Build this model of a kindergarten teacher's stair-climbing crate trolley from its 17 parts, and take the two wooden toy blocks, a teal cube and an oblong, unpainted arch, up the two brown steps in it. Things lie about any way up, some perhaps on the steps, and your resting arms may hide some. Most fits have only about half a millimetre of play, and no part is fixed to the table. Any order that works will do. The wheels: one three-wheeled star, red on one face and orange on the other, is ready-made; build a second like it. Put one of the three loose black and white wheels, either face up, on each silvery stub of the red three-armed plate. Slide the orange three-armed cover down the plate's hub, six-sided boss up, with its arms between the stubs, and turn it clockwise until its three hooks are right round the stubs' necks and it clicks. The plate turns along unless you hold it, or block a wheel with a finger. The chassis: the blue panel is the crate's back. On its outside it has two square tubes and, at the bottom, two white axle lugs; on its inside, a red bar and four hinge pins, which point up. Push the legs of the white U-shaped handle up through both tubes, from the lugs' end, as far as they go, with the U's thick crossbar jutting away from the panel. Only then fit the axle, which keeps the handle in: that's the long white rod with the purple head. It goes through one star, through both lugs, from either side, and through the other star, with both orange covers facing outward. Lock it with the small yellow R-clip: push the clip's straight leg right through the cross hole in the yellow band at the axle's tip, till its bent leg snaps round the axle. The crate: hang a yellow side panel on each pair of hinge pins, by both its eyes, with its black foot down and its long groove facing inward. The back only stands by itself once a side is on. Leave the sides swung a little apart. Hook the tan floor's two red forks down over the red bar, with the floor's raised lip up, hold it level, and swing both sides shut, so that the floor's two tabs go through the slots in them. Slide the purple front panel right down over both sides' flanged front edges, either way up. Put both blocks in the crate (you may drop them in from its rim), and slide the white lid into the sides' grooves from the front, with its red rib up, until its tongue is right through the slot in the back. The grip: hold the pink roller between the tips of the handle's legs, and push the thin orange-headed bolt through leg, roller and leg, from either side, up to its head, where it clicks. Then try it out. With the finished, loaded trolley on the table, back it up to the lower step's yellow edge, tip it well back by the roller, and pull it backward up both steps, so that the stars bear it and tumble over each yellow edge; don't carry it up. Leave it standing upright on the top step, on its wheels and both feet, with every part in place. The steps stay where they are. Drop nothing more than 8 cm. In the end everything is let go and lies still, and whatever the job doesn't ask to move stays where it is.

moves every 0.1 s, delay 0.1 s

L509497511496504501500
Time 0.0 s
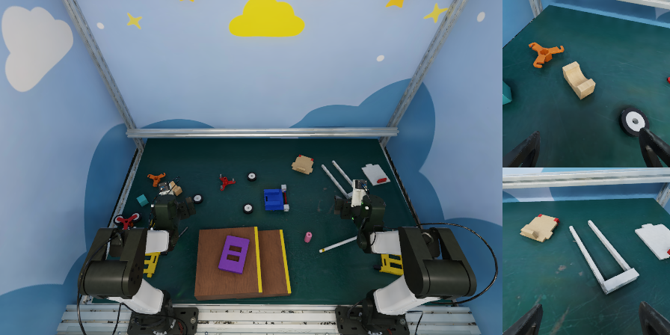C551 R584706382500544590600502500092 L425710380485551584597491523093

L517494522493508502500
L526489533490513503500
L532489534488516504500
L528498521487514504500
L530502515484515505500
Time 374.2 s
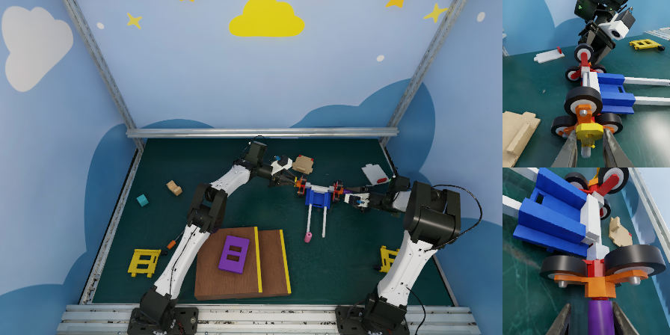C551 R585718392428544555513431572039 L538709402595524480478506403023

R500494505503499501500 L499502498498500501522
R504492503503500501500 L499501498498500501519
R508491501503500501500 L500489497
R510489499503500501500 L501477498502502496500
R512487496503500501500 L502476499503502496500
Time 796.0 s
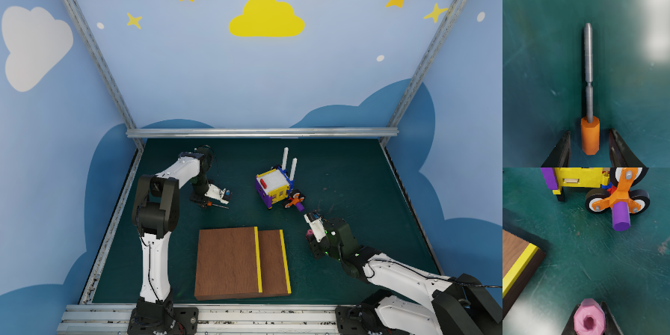C551 R544714347464570562586500551020 L450723386503600498476499403035

L496472501
L496477500
L496481497
L496482498
L496482499
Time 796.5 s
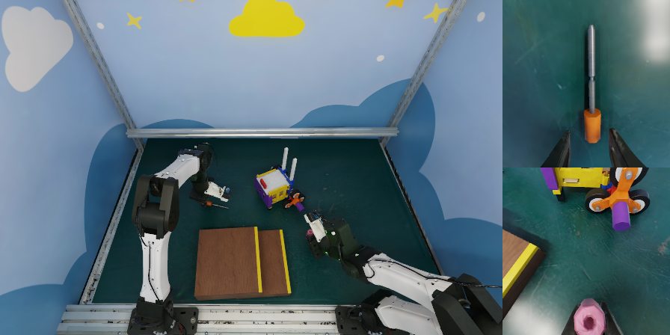C551 R544714347464570562586500551020 L450721386503600498476499403035

L496482500
L496483500
L497486500
L498491500
L498497500
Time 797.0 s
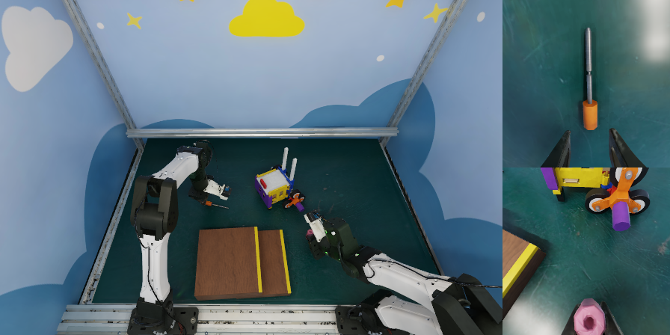C551 R544714347464570562586500551020 L450716386503600499475500403035

L498502500
L498503500
L499502501
L499502501
L499502501
L499502501
L499502500
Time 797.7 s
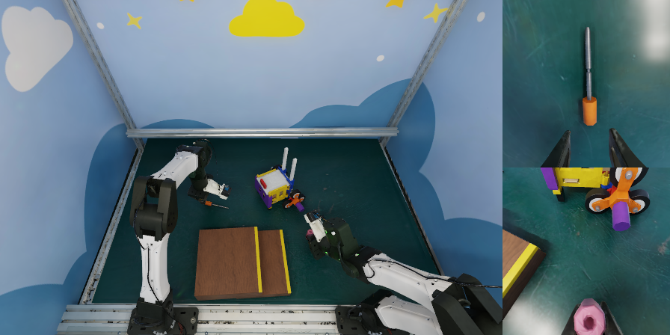C551 R544714347464570562586500551020 L449716386503600499475500403035

L500502500
L500502500
L500502500
L501492500499495500500
L502482500500491501500
L503478500500484501500
L502480498499479502500
L501483495499474502500
L503485495499472502500
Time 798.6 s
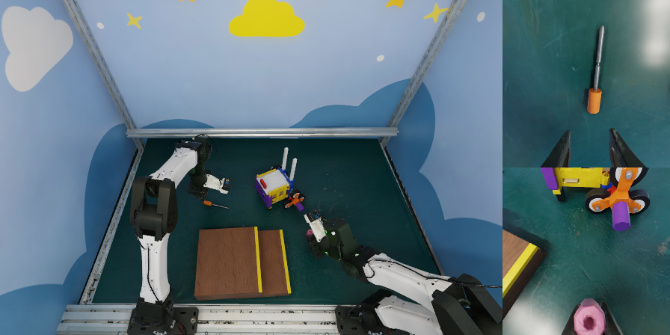C551 R544714347464570562586500551020 L449711387501600500488500401035

L504486495499470503500
L505485497501470503500
L504486498501469503500
L504489496501469502500
L503489497502469502500
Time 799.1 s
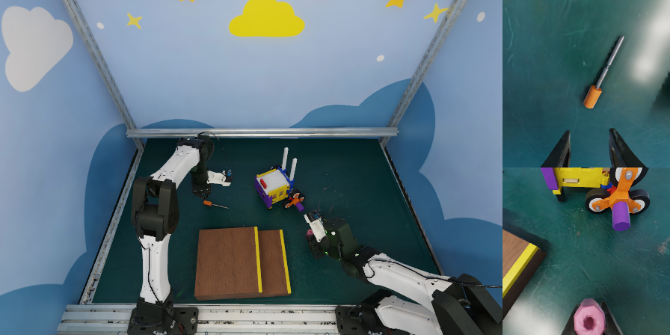C551 R544714347464570562586500551020 L450708386498600499525499403035

L504490498502469502500
L504489498503469503500
L504488499503469503500
L504489499504469503500
L504488500504469503500
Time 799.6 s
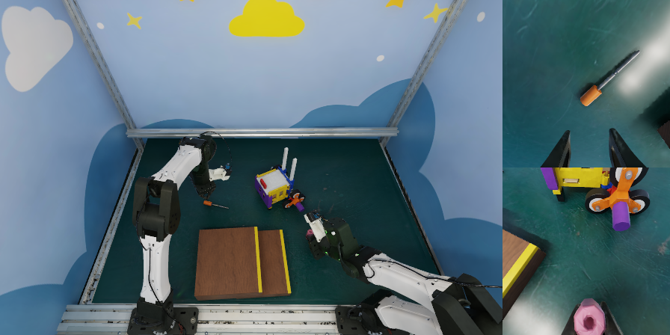C551 R544714347464570562586500551020 L451707385495600498557501418035

L503490499504469503500
L503489500505469502500
L503491500505468502500
L503490500505468502500
L504490499505469503500
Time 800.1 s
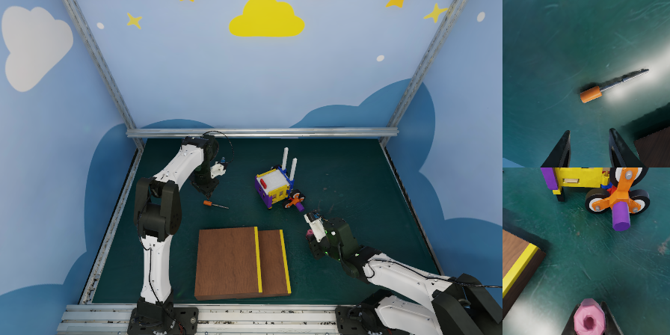C551 R544714347464570562586500551020 L451706385492600498580505440035

L504490500506469503500
L504490500506469503500
L503490500506469503500
L502490500507469503500
L503491501507469503500
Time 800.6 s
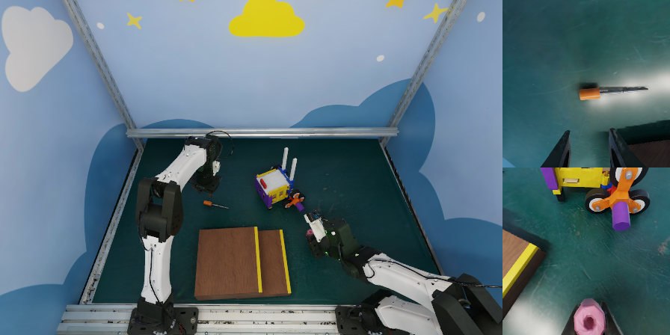C551 R544714347464570562586500551020 L453705384489599499596511475035

L503491500507469503500
L502491500507469502500
L502491500508469502500
L501491500508469503500
L501492500508469503500
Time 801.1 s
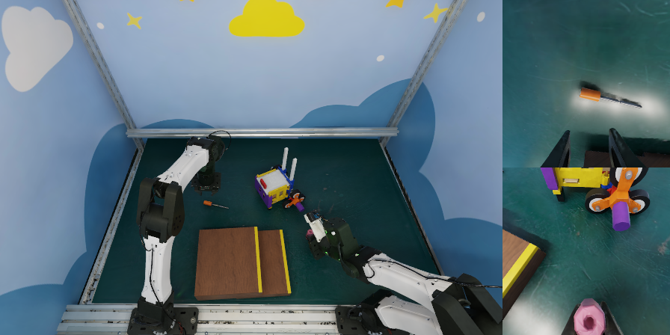C551 R544714347464570562586500551020 L454705384486599500599514510035

L502492500508469503500
L501493500508469503500
L501493500508469503500
L501494500509469503500
L500495500509469503500
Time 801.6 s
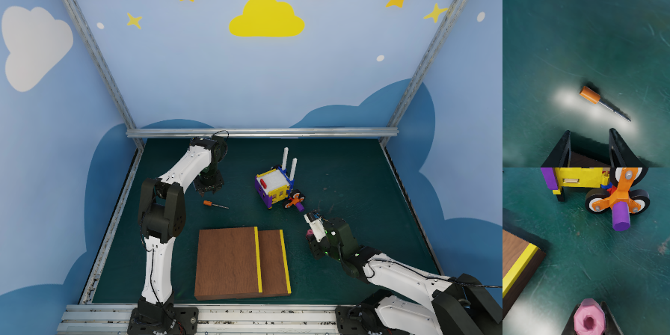C551 R544714347464570562586500551020 L454705384483599501589514544035

L500496500509469503500
L500497500509469503500
L500498500509470503500
L500499500509470503500
L499502499509470503500
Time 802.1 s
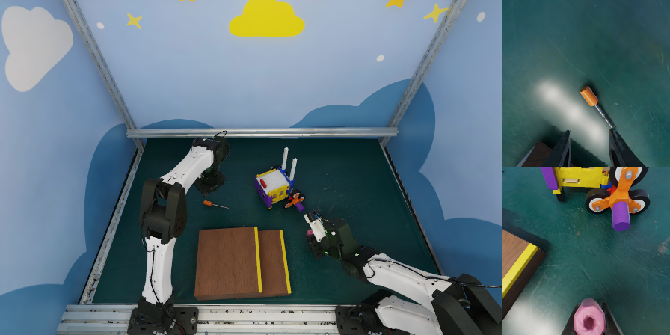C551 R544714347464570562586500551020 L455705385480598503568511573035

L498504499509470503500
L498507499509470503500
L498507500510470502500
L497508500509476502500
L496509500507481502500
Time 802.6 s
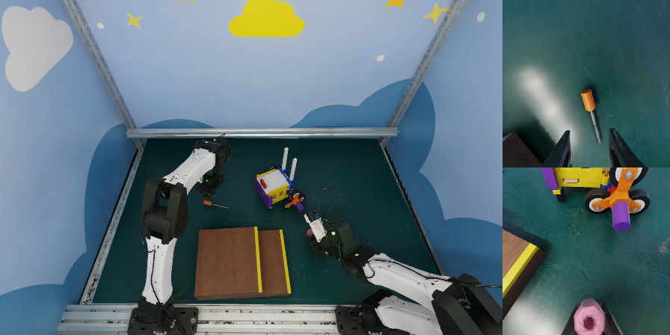C551 R544714347464570562586500551020 L455708385478597505540505592035

L496506501506486502500
L496505502505489502500
L495506501504491502500
L494507500504491502500
L494506499503493503500
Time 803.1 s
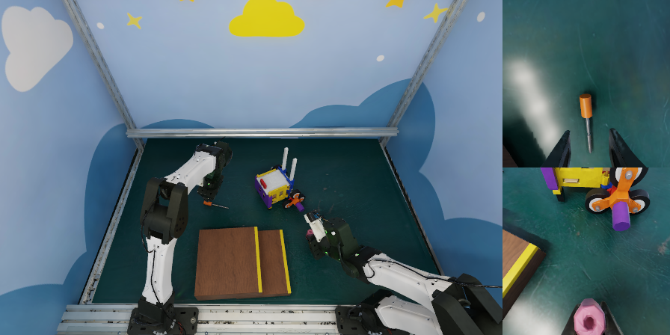C551 R544714347464570562586500551020 L454711386477597506528501596035

L495503499502495503500
L496500499502497502500
L496500499501497502500
L497500498501498502500
L497499498501498502500
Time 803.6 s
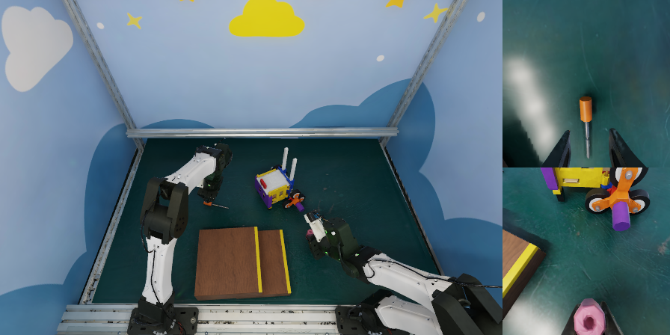C551 R544714347464570562586500551020 L454712386476597507526500597035

L497500498
L498498499
L499497500
L500497500
L500498500
